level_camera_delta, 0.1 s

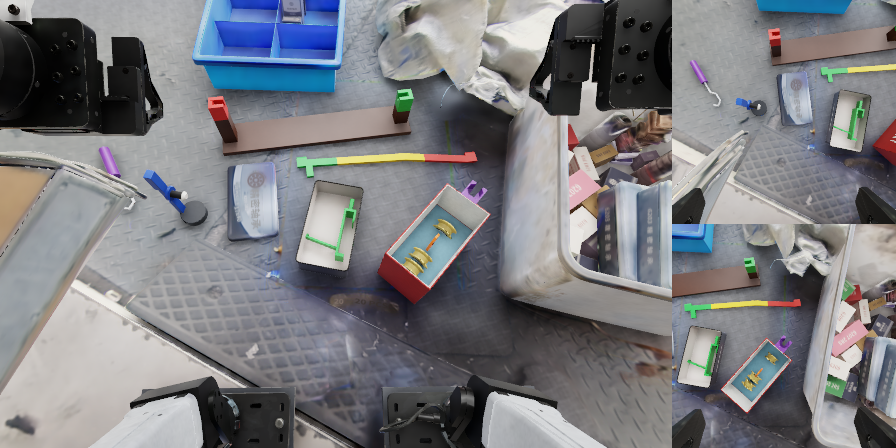R 219 232 224, 3 85 52, 100 -3 -1, 95. L -204 244 212, -1 88 47, 100 1 0, 95. Camera 659, 0 92 39, 100 0 0

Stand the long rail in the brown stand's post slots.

R499509509499505502500
